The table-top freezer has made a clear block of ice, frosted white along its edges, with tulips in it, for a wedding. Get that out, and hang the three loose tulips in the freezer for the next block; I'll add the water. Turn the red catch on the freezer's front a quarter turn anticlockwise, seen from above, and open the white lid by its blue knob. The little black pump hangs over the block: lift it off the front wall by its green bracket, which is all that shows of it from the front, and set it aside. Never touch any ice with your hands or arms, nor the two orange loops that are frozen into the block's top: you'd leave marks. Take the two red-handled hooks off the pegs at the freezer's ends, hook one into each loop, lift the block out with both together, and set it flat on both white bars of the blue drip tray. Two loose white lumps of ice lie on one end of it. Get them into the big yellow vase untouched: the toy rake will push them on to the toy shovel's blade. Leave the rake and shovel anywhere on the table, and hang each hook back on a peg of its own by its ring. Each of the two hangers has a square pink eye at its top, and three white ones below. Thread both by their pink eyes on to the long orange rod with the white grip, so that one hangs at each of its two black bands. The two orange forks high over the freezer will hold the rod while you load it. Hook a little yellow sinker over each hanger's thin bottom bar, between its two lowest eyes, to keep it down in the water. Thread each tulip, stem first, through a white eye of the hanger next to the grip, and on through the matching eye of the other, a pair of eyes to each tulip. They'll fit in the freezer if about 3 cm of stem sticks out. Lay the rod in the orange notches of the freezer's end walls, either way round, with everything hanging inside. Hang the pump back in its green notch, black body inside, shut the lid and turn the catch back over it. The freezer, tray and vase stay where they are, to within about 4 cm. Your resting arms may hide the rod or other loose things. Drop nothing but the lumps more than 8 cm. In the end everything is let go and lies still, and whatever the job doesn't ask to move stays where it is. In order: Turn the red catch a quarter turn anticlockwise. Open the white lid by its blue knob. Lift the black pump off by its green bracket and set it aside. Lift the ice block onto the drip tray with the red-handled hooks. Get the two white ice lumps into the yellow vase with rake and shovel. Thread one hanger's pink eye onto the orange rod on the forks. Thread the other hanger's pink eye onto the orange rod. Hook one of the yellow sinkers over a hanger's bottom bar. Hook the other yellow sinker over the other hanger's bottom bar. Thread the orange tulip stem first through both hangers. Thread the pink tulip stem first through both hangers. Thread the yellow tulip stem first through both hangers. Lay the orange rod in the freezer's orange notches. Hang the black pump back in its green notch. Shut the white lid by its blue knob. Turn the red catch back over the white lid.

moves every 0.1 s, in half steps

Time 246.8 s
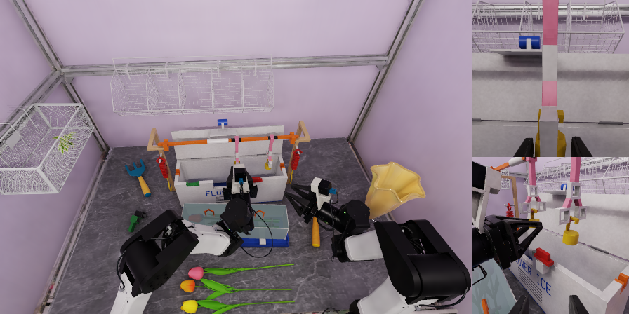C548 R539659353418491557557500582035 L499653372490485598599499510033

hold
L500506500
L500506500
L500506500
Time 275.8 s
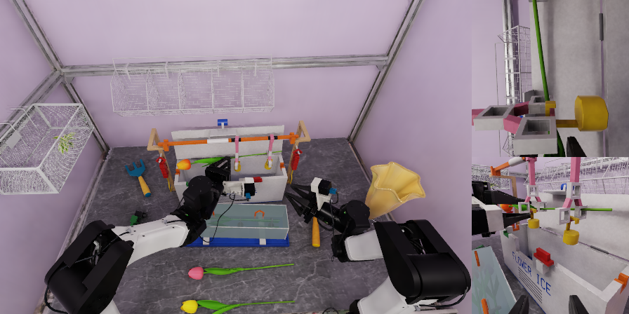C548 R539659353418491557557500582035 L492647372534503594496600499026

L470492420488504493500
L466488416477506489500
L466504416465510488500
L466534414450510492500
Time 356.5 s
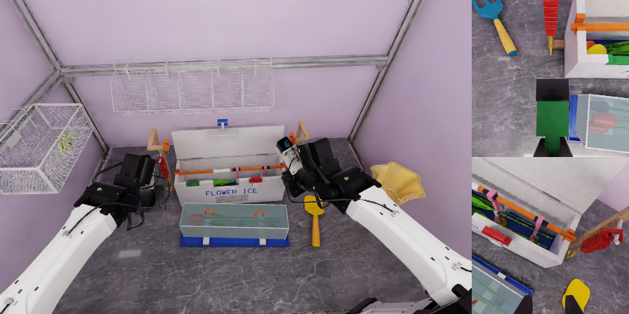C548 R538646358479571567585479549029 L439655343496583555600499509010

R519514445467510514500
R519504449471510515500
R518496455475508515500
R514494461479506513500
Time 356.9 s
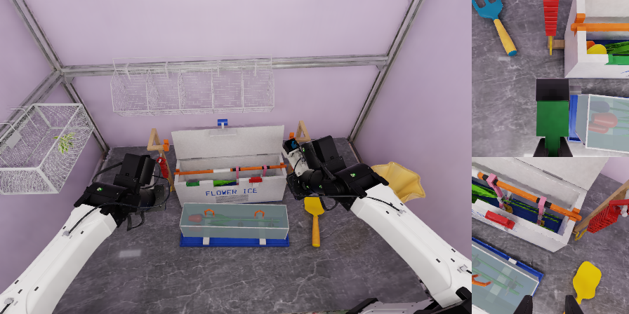C548 R541647354479578560589489545029 L439655343496583555600499509010

R512494463483504511500
R510494462484504509500
R510492462486504509500
R510490462486504509500
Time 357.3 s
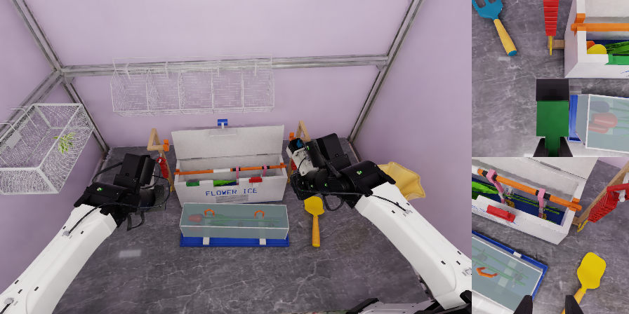C548 R542646351478580556590495542029 L439655343496583555600499509010

R508492468488502507500
R505496472490500505500
R501498476494498504500
R501500478494498504500
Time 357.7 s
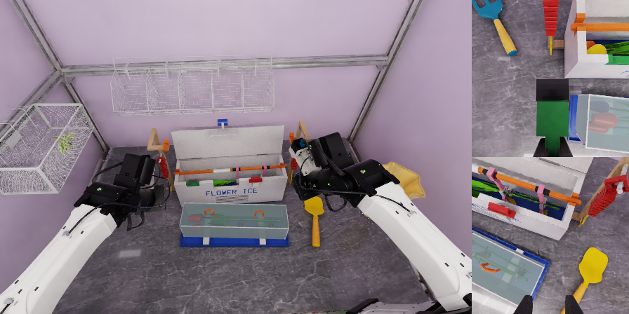C548 R543645350478581554591497541029 L439655343496583555600499509010

R501498480494498504500
R501500480496496504500
R501498484
R500498490
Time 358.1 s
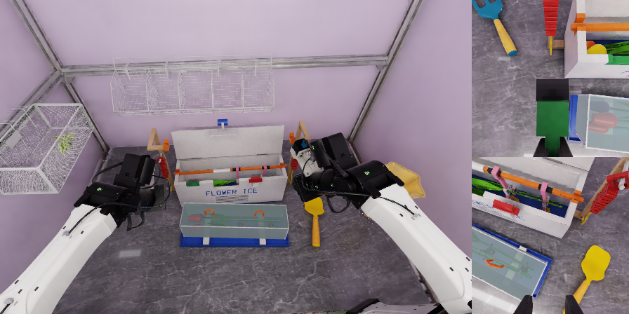C548 R543644348476581554591500541029 L439655343496583555600499509010

R500504494
R500510498
R500508500
R500508500
R500508500
R500508500
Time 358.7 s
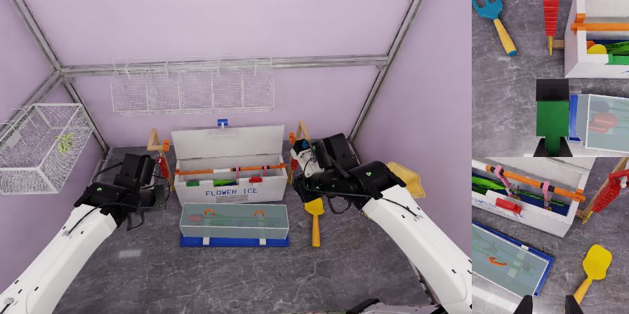C548 R543644347475581553591500542029 L439655343496583555600499509010

R500506502
R500504502
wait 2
L516492499498498504492
L532486498498494508492
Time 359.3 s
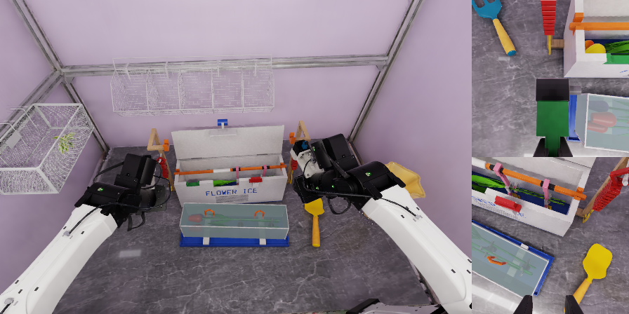C548 R543645347476582552591500542029 L441655342496584555600500508010

L554474497497490514492
L564464503499486518492
L556462503499482518492
L551476515493486512492
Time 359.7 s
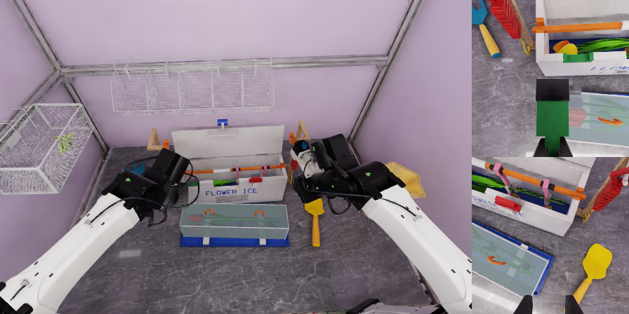C548 R543645347476582552591500542029 L456650343493584554600505506010

L547492524486492505492
L546502532482498501492
L542520544484502497492
L536530550488504491492
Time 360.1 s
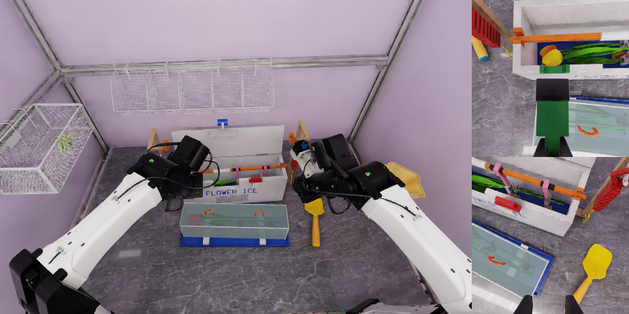C548 R543645347476582552591500542029 L464651349493587549600505506010

L526528539492504492492
L510524543502502492492
L492516548512498493492
L482516549516496495492
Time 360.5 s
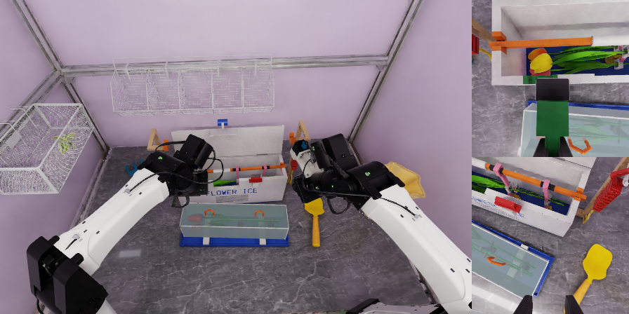C548 R543645347475582552591500542029 L466656354496587549600501506010

L480520541514496497492
L484506537514496497492
L488494531514498497492
L491494528512498497492
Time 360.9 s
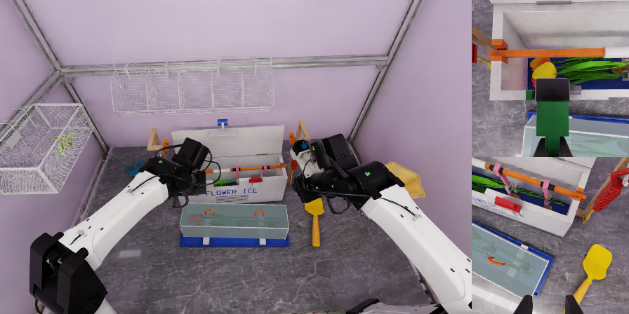C548 R543645347475582552591500542029 L464660358496585552600500507010

L491498524508498498492
L489500523506498498492
L489502523
L491506522
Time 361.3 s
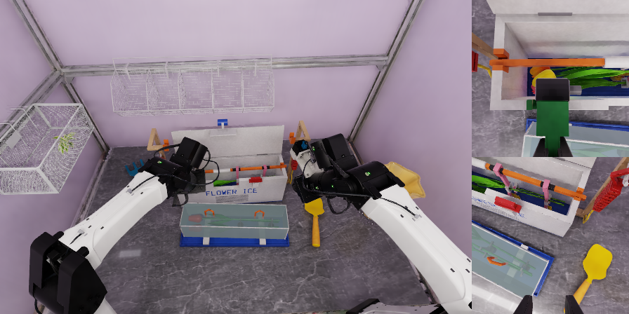C548 R543645347475582552591500542029 L463659360497584554600499508010

L491508516
L493510512
L494512510
L494512510
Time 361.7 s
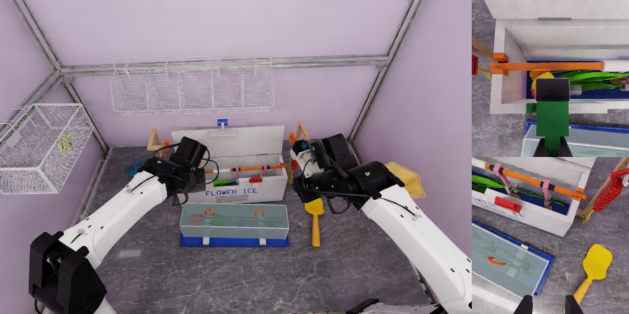C548 R543645347475582552591500542029 L463659361497583555600498507010

L492512510
L494512508
L496510504
L500506502
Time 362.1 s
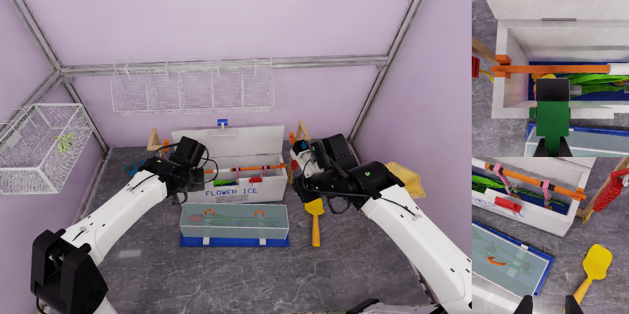C548 R543645347475582552591500542029 L462660362497584555600499508010

hold
hold
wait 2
L498506500502500502492
L496512500
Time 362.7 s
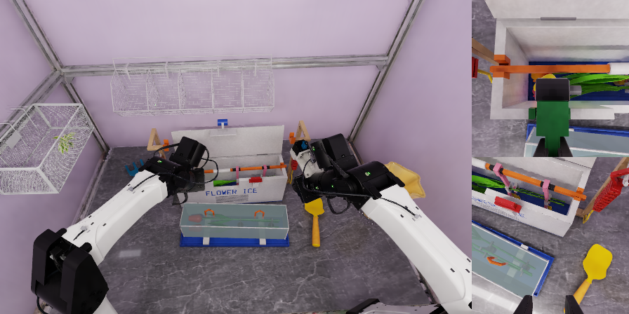C548 R543645347475582552591500542029 L462661362497584555600499508010

L496520500
L496516500
L498508502
L498506502
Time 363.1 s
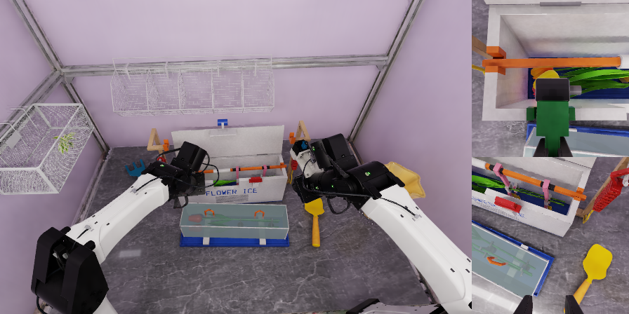C548 R543645347476582552591500542029 L462665361496584554600500507010

L498504502
hold
L498496500
L498492498
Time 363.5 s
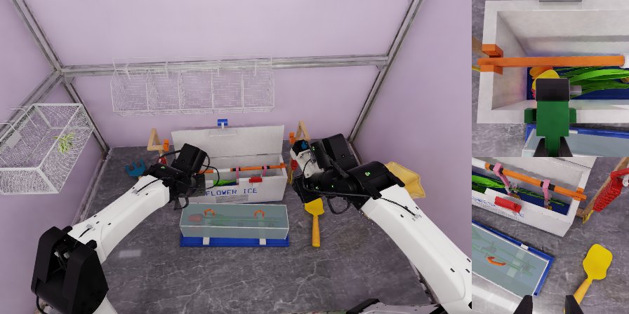C548 R543645347476582552591500542029 L462667361496584554600500507010

L498492492
L499492490
L499488490
L498482492506498500492
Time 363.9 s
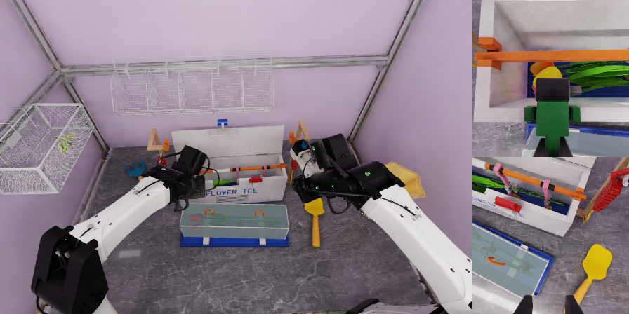C548 R543645347476582552591500542029 L462668361496585553600500507010

L500478494508498500492
L500478494508498500492
L498478494508498500492
L498476496508498500492
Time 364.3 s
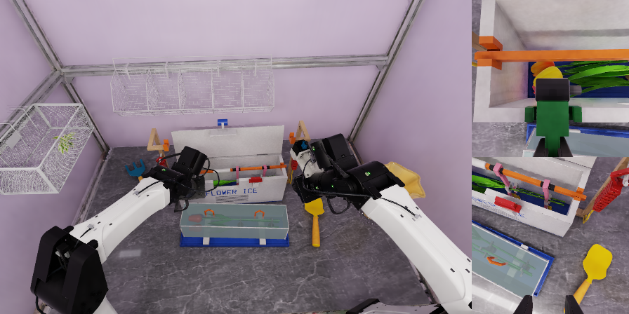C548 R543645347476582552591500542029 L462668361495584554600501508010

L496476496506498500492
L498482496
L500492498
hold
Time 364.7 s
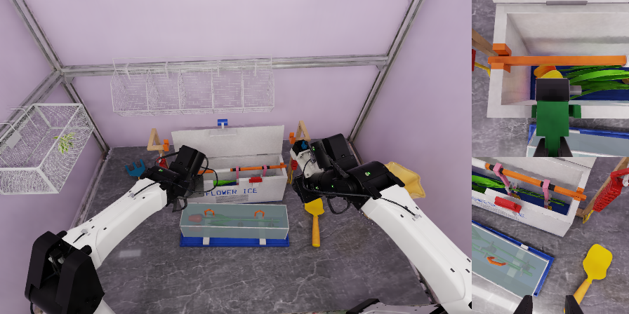C548 R543645347476582552591500542029 L461665360495583556600500508010

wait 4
L504502498
L508502496
L508502496
L506502496
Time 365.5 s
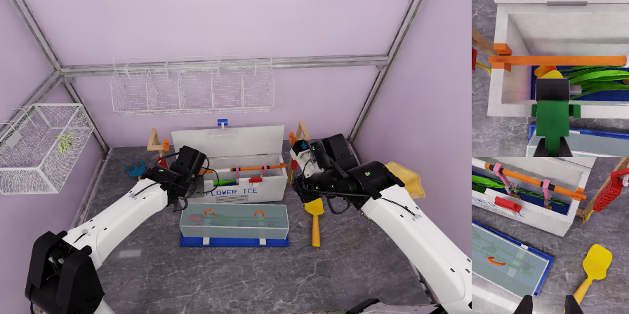C548 R543645347476582552591500542029 L461665360494582557600501509010

L506502496
L506504496
L506504496
L506504496
L506504496
L506504496
L506504496
L504504496
L504506496
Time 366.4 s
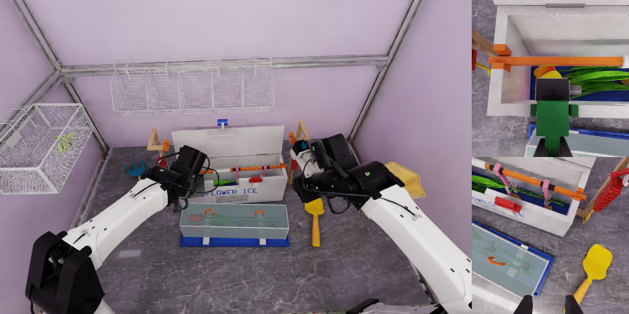C548 R543645347476582552591500542029 L462665360494582557600501509010

L502506496
L502506498
L504506498
L502504498
L502504498
L500504498
L502504498
L502504500
L502504500
L500504500
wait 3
L500504498
L500504498
L500508498
L500510498
L500514496
L500516496
L500518496
L500520496
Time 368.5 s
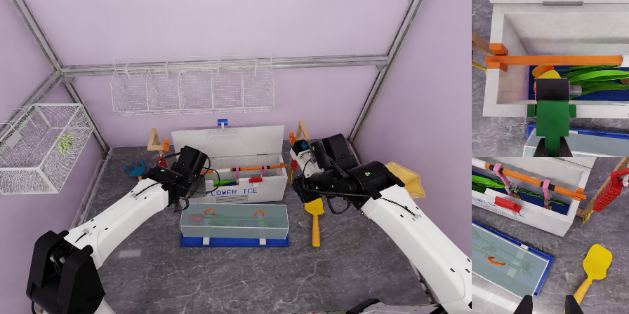C548 R543645347476582552591500542029 L462665360495582557600500509010

L500522494
L498524494
L498526496
L496528496
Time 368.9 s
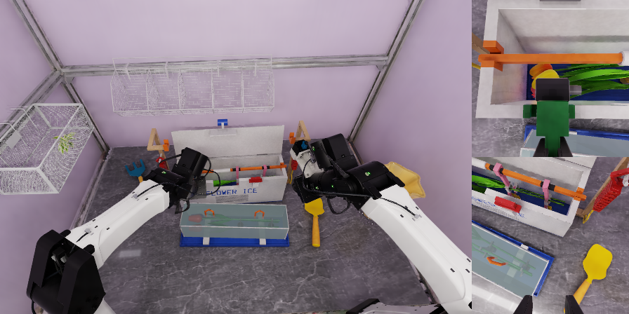C548 R543645347476582552591500542029 L463667360496582557600500508010

L494526496
L494526498
L494528498
L494528498
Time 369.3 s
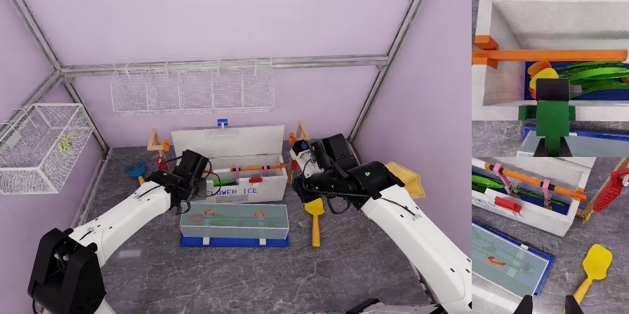C548 R543645347476582552591500542029 L463669360496582556600499508010

L492528500
L492524500
L492520500
L490516500
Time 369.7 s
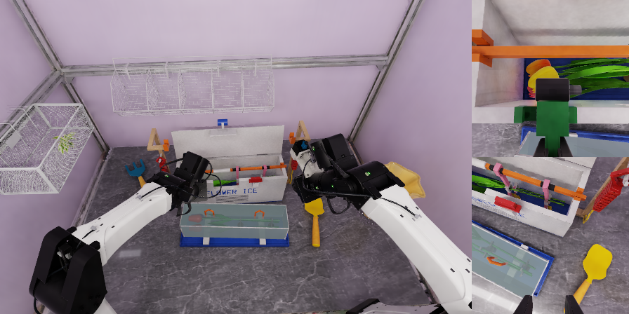C548 R543645347476582552591500542029 L463671360496583556600499508010

L490514500
L492512500
L492512500
L492510500
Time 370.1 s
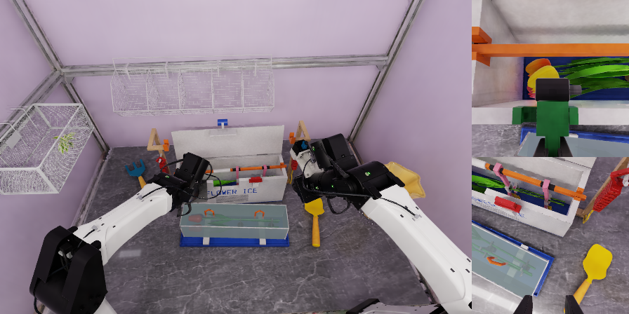C548 R543645347476582552591500542029 L463672360496583556600499508010

L492506498
L492504498
L494504498
L500500500500500500492
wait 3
L500500500500500500540
L500500500500500500540
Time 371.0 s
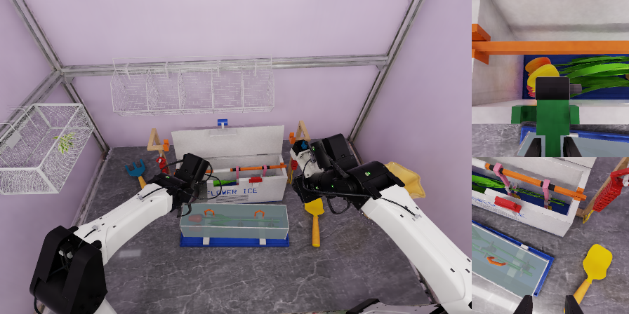C548 R543645347476582552591500542029 L463673360496583555600500508034

L500498502500500500540
L502490508504500498513
L501486510506500498506
L501486510506500498500
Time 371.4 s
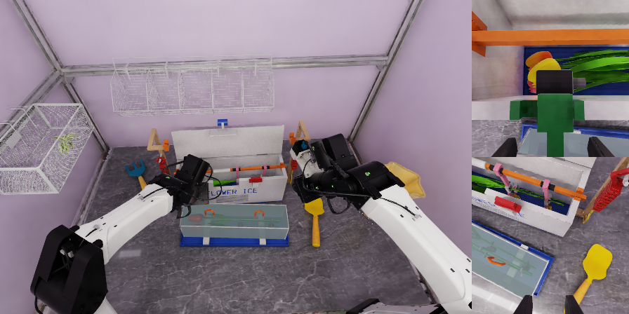C548 R543645347476582552591500542029 L463674359496584554600500508060

L501486510506500498500
L501486510506500498500
L501486510506500498500
L502486508
L502474498
L503460486
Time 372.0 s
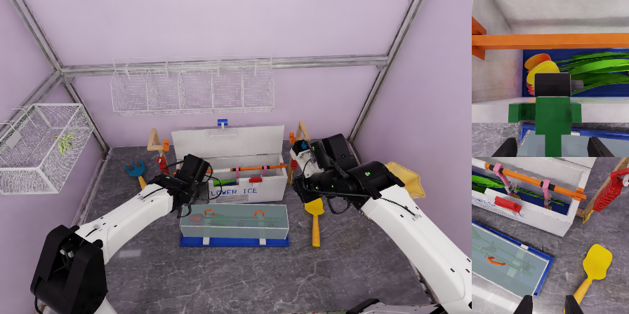C548 R543645347476582552591500542029 L463674360496584555600500507060

L509426482510500499500
L515396481516502499500
L526370505530504499500
L529362529540506502500
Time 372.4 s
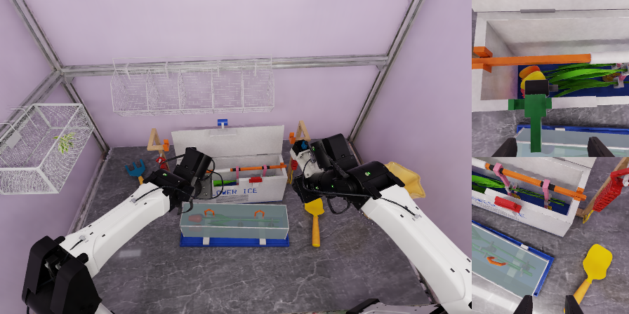C548 R543645347476582552591500542029 L468660360500578563600497503060

L530366544544504504500
L530368548548504506500
L539378562546498504500
L546394578544492504500
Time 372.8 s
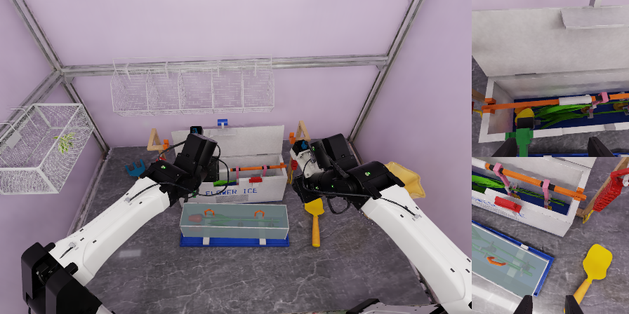C548 R543645347476582552591500542029 L475640367502562579600497500060

L548426588536486504500
L544460588528484505500
L538476582522484505500
L521482555516488503500
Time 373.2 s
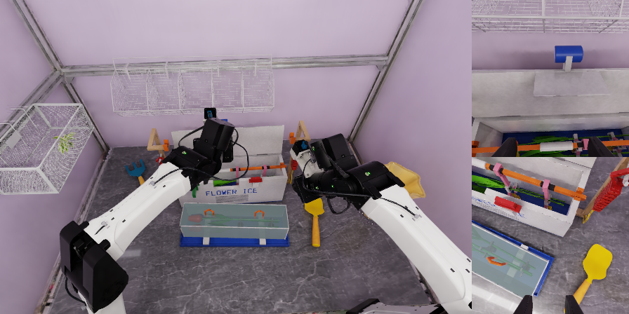C548 R543645347476582552591500542029 L483633381497551586600498504060

L517474553516490503500
L513474551516494503500
L517474559516494503500
L513488553512496505500
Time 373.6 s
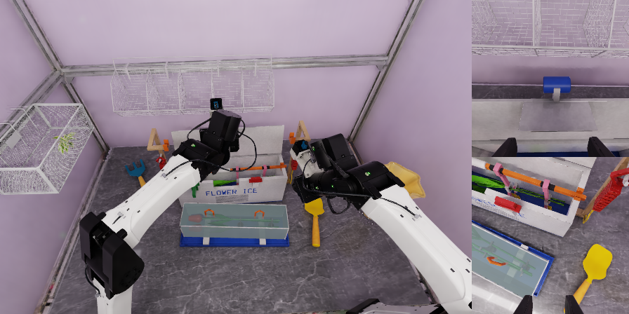C548 R543645347476582552591500542029 L486629388496544590600498506060

L510494545508496504500
L504496530506496504500
L501498526506496502500
L495504524504496502500
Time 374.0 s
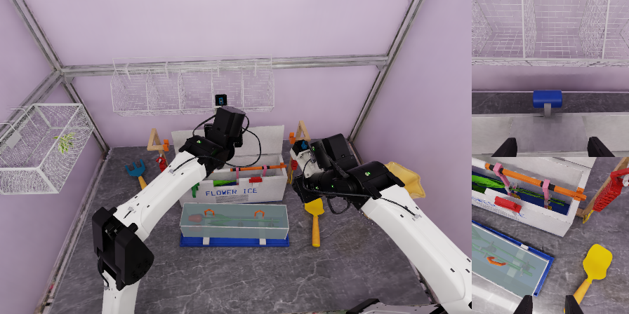C548 R543645347476582552591500542029 L489629392495542591600499506060

L495506526
L495508530
L492510532
L490510532
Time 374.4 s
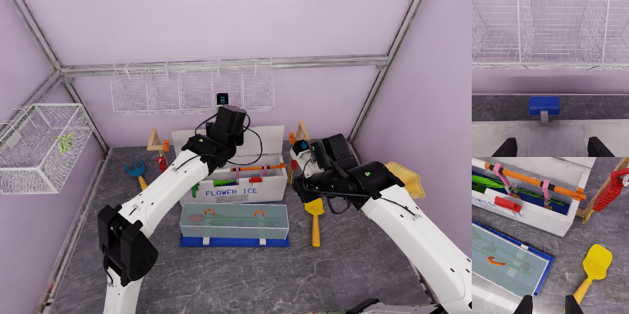C548 R543645347476582552591500542029 L489629395495541591600499506060

L489510525
L491508520
L493504514
L495504512
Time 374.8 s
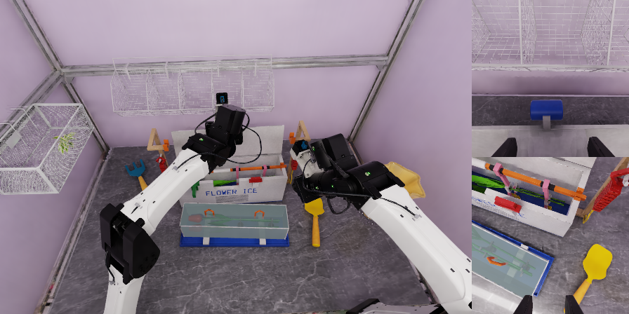C548 R543645347476582552591500542029 L489630396494541591600500507060

L495504512
L495506512
L495506512
L496504508
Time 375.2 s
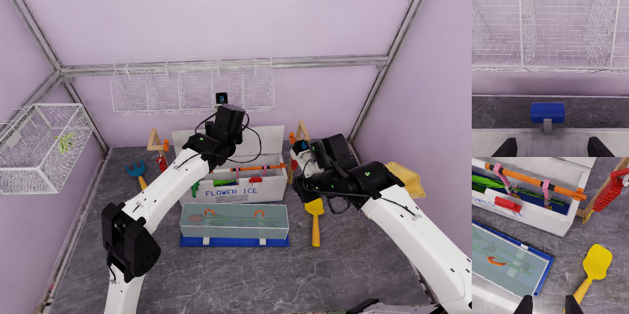C548 R543645347476582552591500542029 L488630397493541591600500507060

L498500504
hold
L502496500
hold
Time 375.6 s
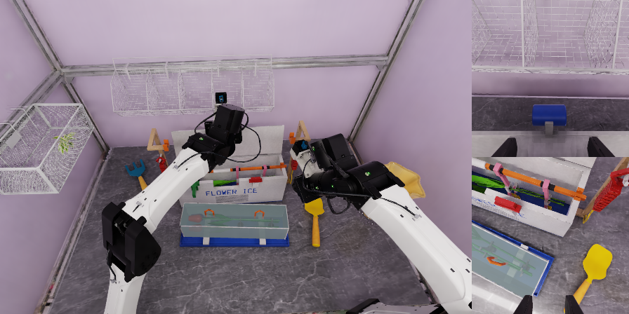C548 R543645347476582552591500542029 L488630397493541591600499508060

hold
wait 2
L497506514
L495510526
L493512530
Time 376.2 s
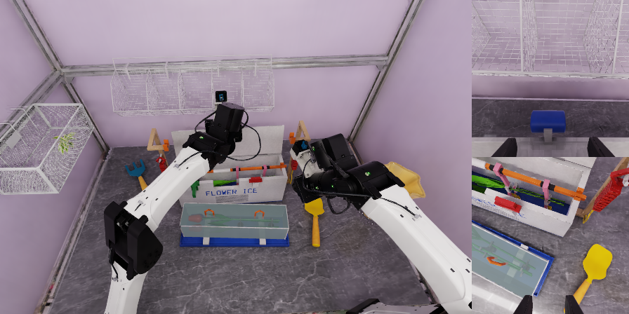C548 R543645347476582552591500542029 L488630400493540591600499508060

L493516530
L495514524
L499510518
L499512514
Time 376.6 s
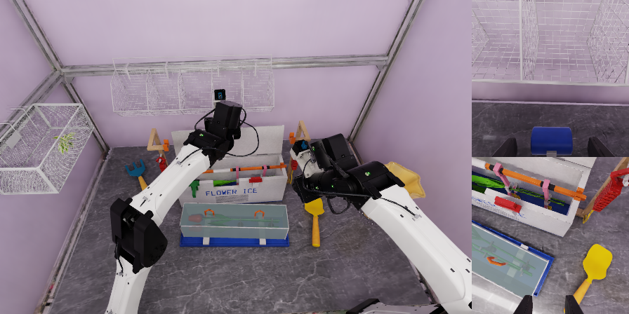C548 R543645347476582552591500542029 L487632404493540591600499508060

L497512512
L497514514
L497514514
L497514512
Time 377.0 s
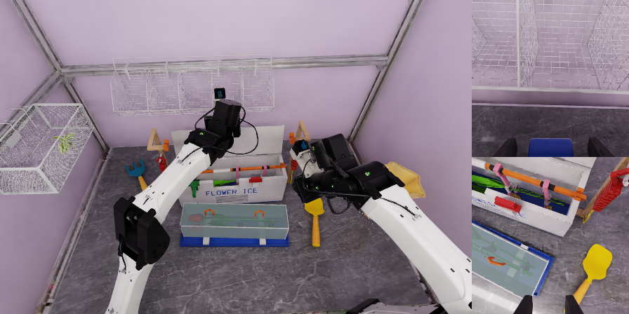C548 R543645347476582552591500542029 L487632406493539592600498508060

L498514506
L498512500
L498512498
L498512496
